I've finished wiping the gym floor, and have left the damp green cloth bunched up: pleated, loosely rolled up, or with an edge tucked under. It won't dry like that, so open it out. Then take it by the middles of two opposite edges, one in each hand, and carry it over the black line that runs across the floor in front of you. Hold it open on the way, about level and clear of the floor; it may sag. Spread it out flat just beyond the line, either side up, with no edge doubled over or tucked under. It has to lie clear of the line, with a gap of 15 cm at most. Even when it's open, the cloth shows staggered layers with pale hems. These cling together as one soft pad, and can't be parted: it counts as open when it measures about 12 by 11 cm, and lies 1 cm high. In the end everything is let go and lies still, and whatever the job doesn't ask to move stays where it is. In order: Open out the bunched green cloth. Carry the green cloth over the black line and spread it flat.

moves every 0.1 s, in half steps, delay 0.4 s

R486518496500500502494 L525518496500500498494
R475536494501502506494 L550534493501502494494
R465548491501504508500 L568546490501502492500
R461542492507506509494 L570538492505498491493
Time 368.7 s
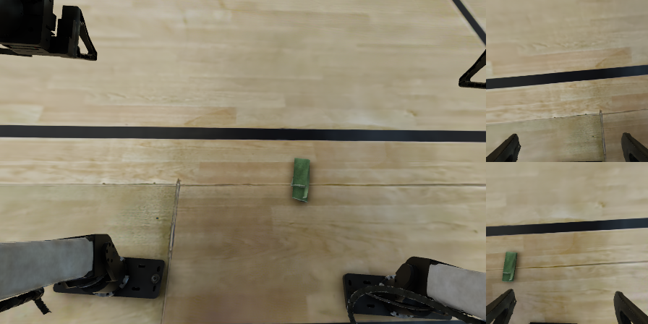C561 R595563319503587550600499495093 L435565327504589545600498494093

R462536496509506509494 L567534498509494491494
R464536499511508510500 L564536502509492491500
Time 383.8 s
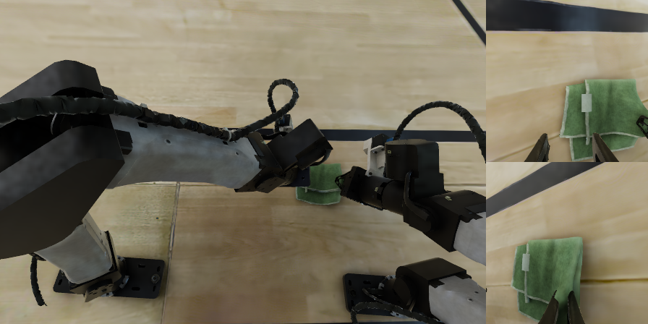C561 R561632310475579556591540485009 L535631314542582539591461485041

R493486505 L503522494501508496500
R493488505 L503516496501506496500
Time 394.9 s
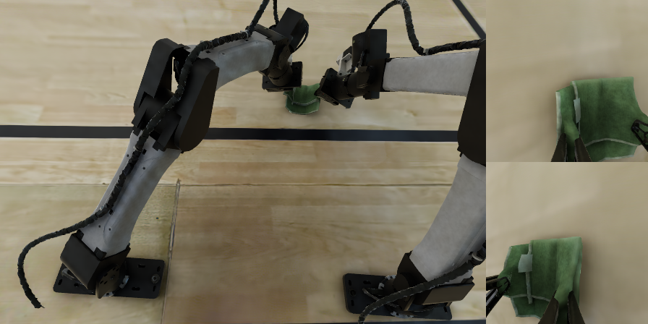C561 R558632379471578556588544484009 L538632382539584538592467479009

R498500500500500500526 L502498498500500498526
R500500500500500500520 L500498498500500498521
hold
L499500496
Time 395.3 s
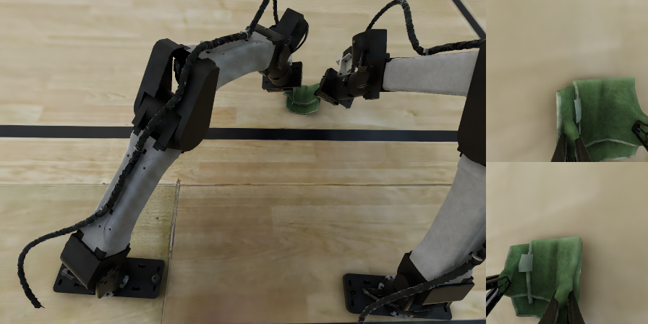C561 R558632379471578556588544484011 L538632382539584538592466479011

L497500495
L499498496
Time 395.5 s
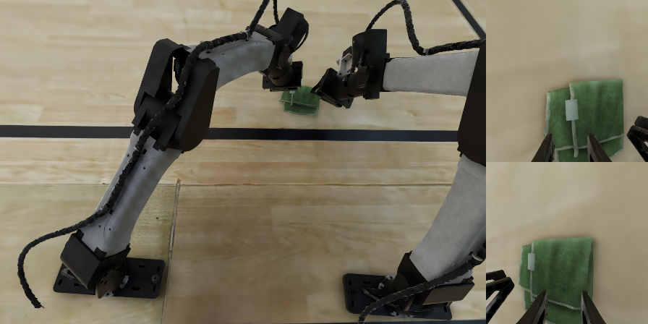C561 R558632379471578556588544484033 L539632382540583538592466478033

R504478501 L494476497
R508456499 L492450499
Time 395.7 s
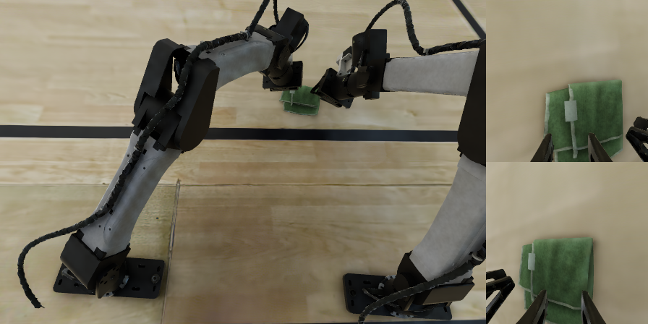C561 R558632379471578556588544484033 L539632383540583539591466478034

R526424478 L468418483
R542390460 L446386470
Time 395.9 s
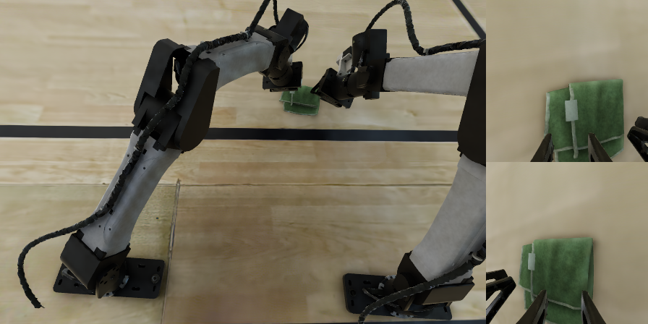C561 R558632379471578556588544484033 L539633382540583538592466478034

R537390469508500501500 L451392475
R521420479508498501500 L469404491509500497500
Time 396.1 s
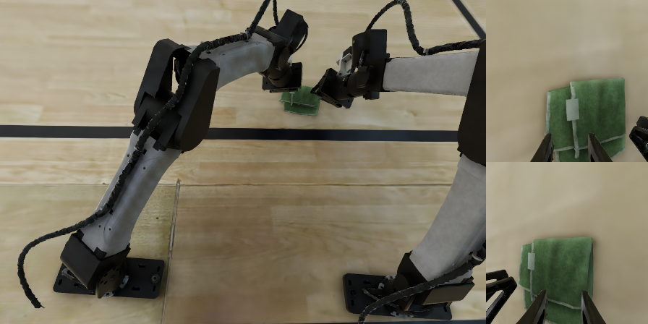C561 R558632378471579554588544483033 L538633382539584537592466479034

R504466488 L490440502509502497500
R496496489 L494478497
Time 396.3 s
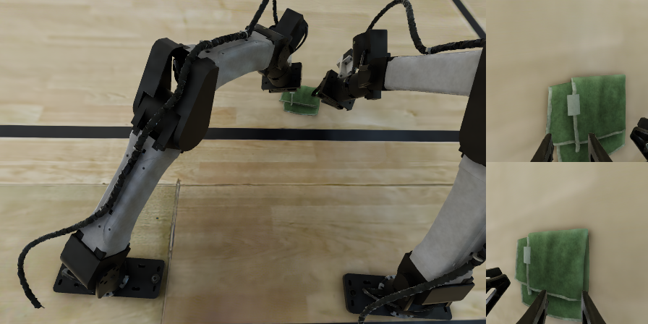C561 R560631376471580553588543482033 L537632380539585536592467479034

R497496491 L495486495
R497492495 L495486495
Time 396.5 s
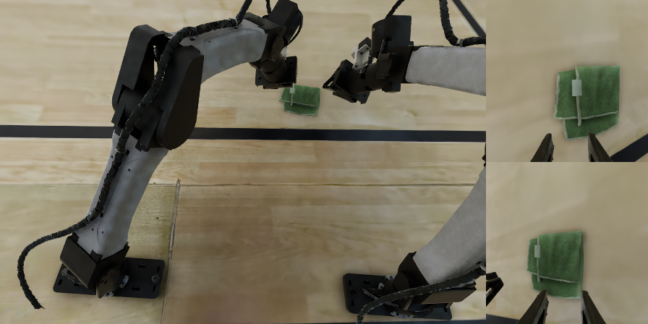C561 R564621375472578556588544483033 L533624378539584536592466480034

R498492498 L497486495
R498490500 L497486495
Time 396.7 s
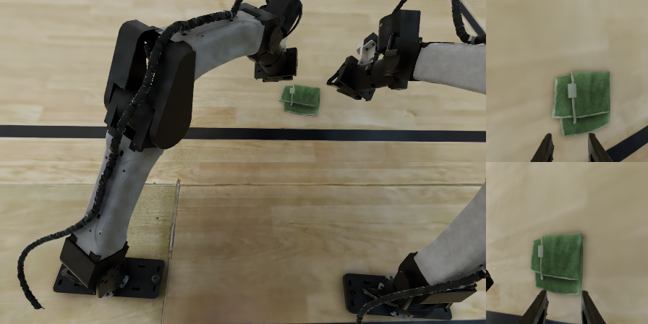C561 R565619374472578556588545483033 L532620379540583538591465480034

R498490502 L498484498
R500490502 L498484500
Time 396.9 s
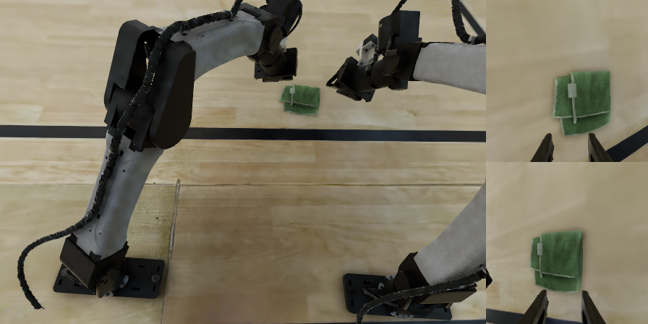C561 R564619373471578555588544483033 L532620379540583538591465479034

R499490504 L500486500
R500490502 L502490502
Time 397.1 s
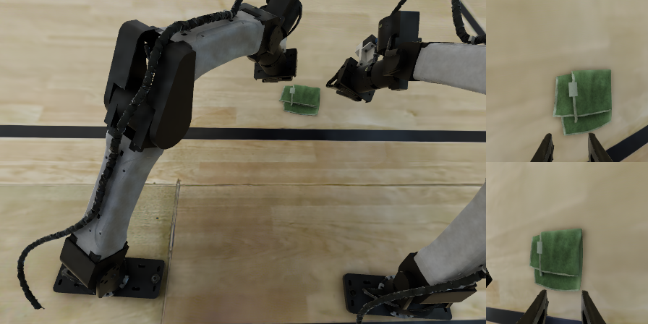C561 R564620373471578555588544483033 L532621378540584537592466479034

R499490504
R500490502
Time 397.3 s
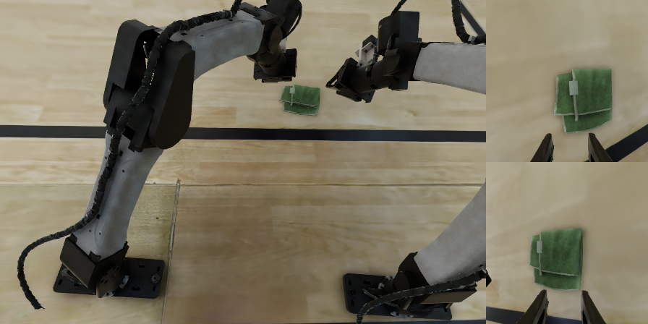C561 R564620373471579554588544483033 L532620378540584537592466478034

R500492502
R500492502
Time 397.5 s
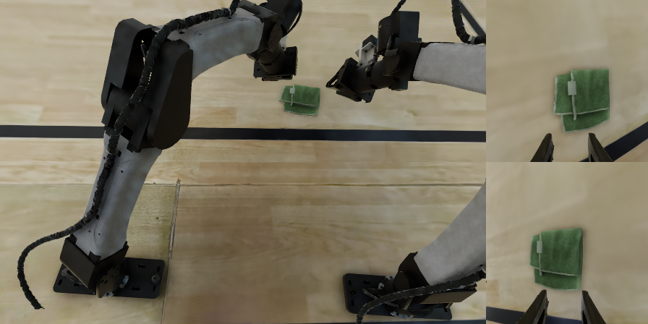C561 R564620373471579554588544483033 L532619378540583538591466478034

R500496502
hold
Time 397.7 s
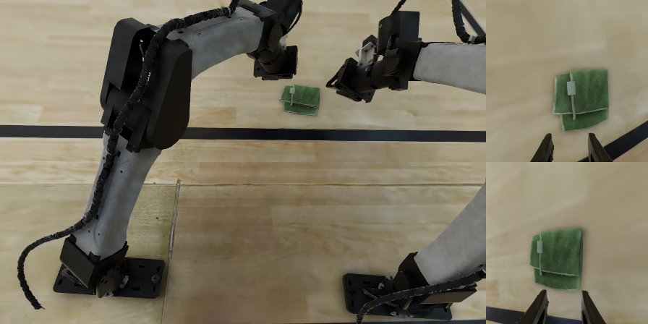C561 R564619373471579555588544483033 L532618378540583538591466478034

hold
hold
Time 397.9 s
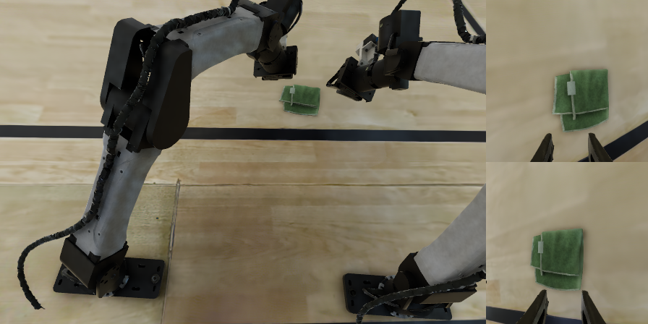C561 R564619373471578555588544484033 L532618378540583538591466478034

hold
hold
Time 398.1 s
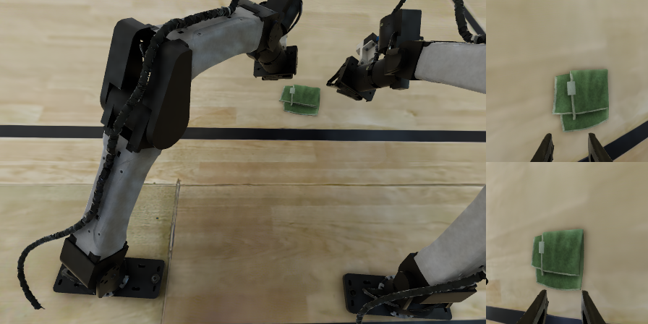C561 R564618373471578555588544484033 L532618378540583538591466478034

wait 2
L500504500
L500506500
L500506500
L500506500
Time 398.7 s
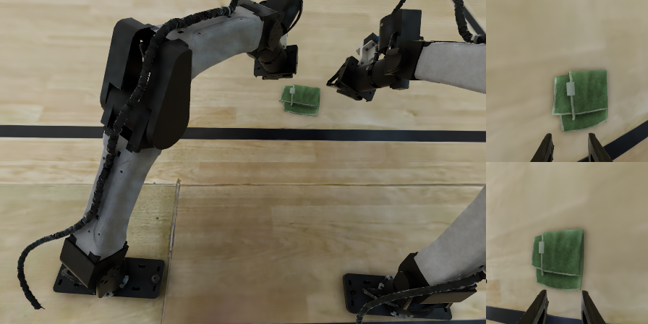C561 R564618373471578555588544484033 L532618378540583538591466478034

L500506500
L500506500
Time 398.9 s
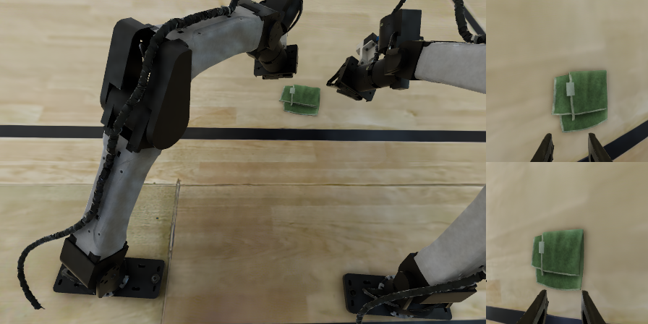C561 R564618373471578555588544484033 L532618378540583538591466478034

done
